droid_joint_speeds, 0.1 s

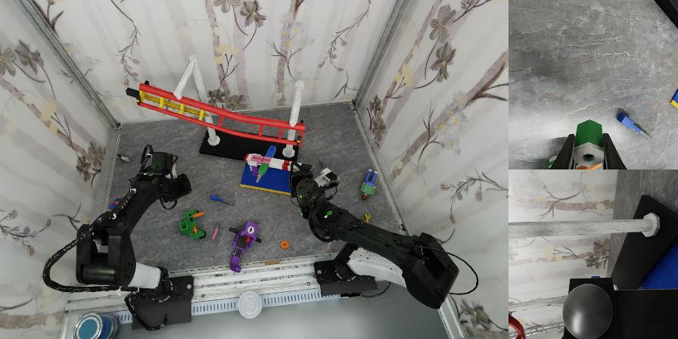R joints 40 59 25 19 35 98, 311 -168 197, 97 7 -24, -24 -4 -97, 19. L joints -10 86 55 -36 11 -28, 321 221 88, 32 -24 -92, 21 -93 31, 25. Camera -129 -4 961, 50 -3 -86, -10 -99 -2

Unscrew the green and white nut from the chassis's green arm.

[0.00, 0.00, 0.00, 0.00, 0.00, 0.00, 0.96, 0.21, 0.66, 0.67, -0.58, -0.17, 0.58, 0.88]
